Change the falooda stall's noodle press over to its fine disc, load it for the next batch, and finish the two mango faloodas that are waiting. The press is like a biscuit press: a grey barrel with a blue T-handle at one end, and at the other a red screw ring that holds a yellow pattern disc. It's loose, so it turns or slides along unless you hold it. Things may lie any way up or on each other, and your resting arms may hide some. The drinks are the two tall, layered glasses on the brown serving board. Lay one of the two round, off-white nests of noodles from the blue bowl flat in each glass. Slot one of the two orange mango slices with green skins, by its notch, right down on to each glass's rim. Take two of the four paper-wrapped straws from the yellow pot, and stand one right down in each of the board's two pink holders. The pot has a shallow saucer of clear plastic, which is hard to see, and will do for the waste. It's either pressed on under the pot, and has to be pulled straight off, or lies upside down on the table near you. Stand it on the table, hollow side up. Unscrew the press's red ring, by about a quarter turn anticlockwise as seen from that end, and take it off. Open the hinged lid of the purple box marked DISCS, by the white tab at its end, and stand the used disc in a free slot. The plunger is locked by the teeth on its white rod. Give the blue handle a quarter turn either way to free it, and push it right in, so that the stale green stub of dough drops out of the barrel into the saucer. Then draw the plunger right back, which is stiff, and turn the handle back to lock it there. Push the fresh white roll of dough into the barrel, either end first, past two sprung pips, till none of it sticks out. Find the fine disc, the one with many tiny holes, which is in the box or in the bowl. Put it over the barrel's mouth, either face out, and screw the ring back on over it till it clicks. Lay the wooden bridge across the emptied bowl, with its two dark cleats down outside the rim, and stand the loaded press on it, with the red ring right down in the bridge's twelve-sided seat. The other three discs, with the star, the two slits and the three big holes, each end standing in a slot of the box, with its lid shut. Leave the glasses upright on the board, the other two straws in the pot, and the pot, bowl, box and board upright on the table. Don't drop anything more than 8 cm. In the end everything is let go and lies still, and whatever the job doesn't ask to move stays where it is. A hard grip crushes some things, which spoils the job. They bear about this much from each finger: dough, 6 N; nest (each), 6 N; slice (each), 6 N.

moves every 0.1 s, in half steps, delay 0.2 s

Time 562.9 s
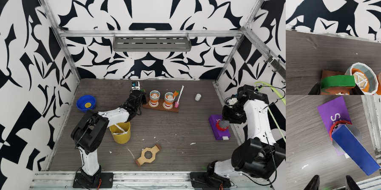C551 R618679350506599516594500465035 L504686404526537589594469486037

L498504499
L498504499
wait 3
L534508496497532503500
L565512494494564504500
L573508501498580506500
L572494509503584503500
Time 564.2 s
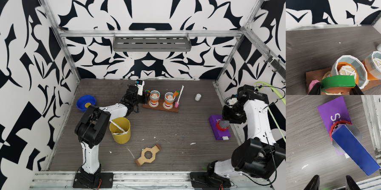C551 R618679350506599516594500465035 L513690407557540572582469453037

L517478500507528499500
L513480499507518499500
L511480500507514499500
L508478501507510499500
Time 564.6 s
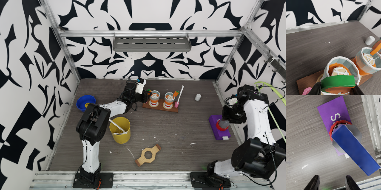C551 R618679350506599516594500465035 L515689407568538563573468440037

L507480503507508499500
L505480504507506499500
L504482506504504500500
L502486505
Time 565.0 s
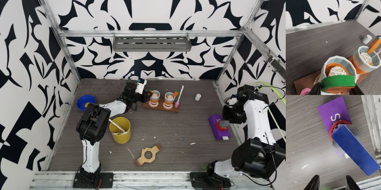C551 R618679350506599516594500465035 L516689407570537561571469437037

L501492503
hold
L499506497
L499504497
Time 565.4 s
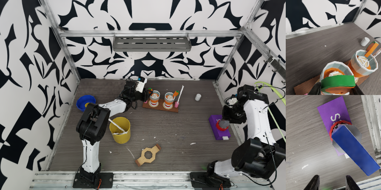C551 R618679350506599516594500465035 L517686408571535561570470435037

hold
hold
hold
hold
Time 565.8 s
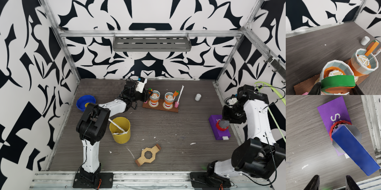C551 R618679350506599516594500465035 L517687407571536560570470436037

L501506513500502500500
L503510525497502501500
L502510542
L502508548
L503504540500502500500
L504502532
L504500517
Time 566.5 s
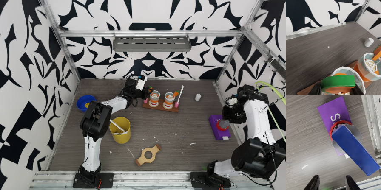C551 R618679350506599516594500465035 L517688414571537560570469436037

L503500508
hold
hold
hold
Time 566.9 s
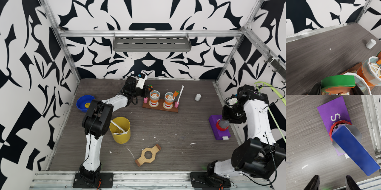C551 R618679350506599516594500465035 L517688417571537560570469436037

L503504503504502500500
L502508505
L500516504
L501520503
L499514502
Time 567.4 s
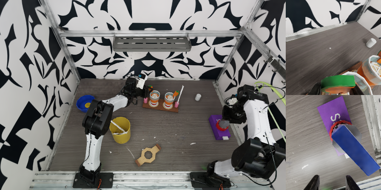C551 R618679350506599516594500465035 L517690417571538559570469435037

L500510500
L499510497
L500510496
L498512495
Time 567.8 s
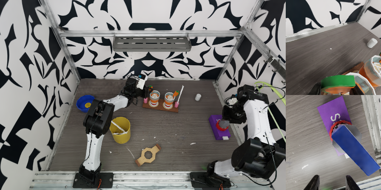C551 R618679350506599516594500465035 L518690418572536560570470435037

L498512495
L500512496
L501504498
L500502500
